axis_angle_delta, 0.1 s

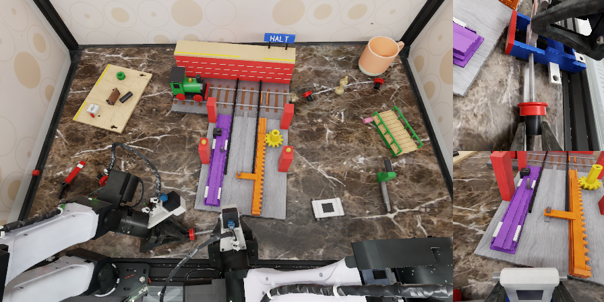R 120 15 61, 85 9 -52, 11 -99 0, 43. L 99 135 20, -14 -80 -58, -89 -16 43, 15. Camera -3 5 702, 43 3 -90, 1 -100 -3

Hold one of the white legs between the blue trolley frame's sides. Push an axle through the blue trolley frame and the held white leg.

right position: -0.1 0.0 0.1; rotation: 0.44 -0.50 0.75 0.7; gripper: 0.0
left position: 0.3 -0.9 0.1; rotation: -0.04 -0.66 -0.75 1.4; gripper: 0.0
